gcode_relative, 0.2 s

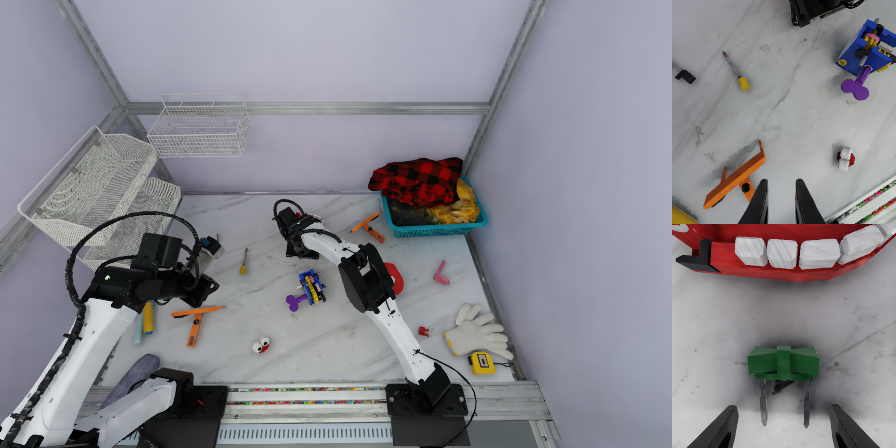R 447 33 17, 33 6 -94, -5 -100 -8, 64. L 225 233 221, 42 -25 -87, -51 -86 0, 18. Camera -105 -70 883, 62 -1 -79, -1 -100 1

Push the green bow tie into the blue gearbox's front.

T1 G91 G1 X0.0 Y0.0 Z0.0 A0.0 B0.0 C0.0 S63.5
T2 G91 G1 X0.0 Y0.0 Z0.0 A0.0 B0.0 C0.0 S18.5
